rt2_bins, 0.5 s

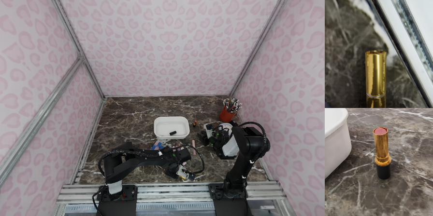R 356 -227 16, 75 49 -44, 50 -86 -9, 36. L 90 -30 22, -12 -23 -97, -87 49 -1, 35. Camera -113 63 883, 63 -1 -77, -2 -100 1

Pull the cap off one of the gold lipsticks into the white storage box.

0 124 126 128 128 131 127 157 128 128 127 128 128 128 158
